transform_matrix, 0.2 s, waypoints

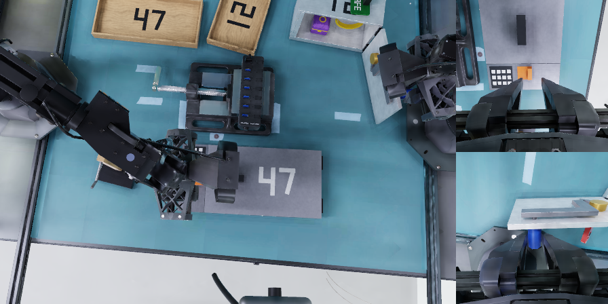R 36 -333 109, 0 1 -100, 98 18 0, 17. L -174 78 107, 1 -26 -96, -100 -3 0, 25. Camera -250 14 790, 20 1 -98, 8 -100 1
right matrix: -0.183 0.983 0.003 0.036 0.983 0.183 0.008 -0.333 0.007 0.004 -1.000 0.109; gripper: 0.017
left matrix: 0.027 -1.000 0.005 -0.174 -0.964 -0.028 -0.264 0.078 0.264 0.002 -0.965 0.107; gripper: 0.025

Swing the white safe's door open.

right matrix: -0.185 0.983 0.003 0.037 0.983 0.185 0.006 -0.333 0.006 0.005 -1.000 0.108; gripper: 0.000
left matrix: 0.028 -1.000 0.005 -0.173 -0.964 -0.028 -0.264 0.078 0.264 0.003 -0.964 0.108; gripper: 0.024
